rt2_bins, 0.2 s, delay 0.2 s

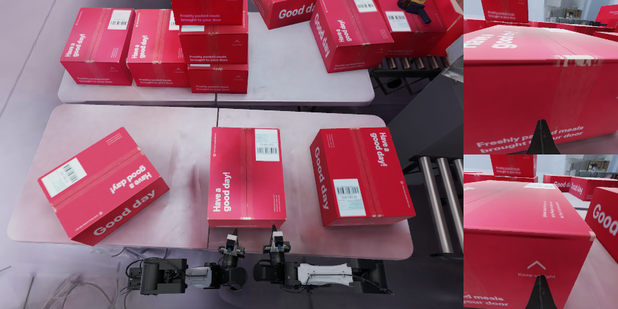R 175 -177 139, 99 2 -13, 2 -100 3, 0. L 165 -25 127, 97 -21 -11, -20 -98 7, 0. Camera -17 0 1248, 42 -1 -91, -1 -100 1

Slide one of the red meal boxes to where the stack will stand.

0 128 128 128 128 128 128 255 128 133 124 133 127 129 255
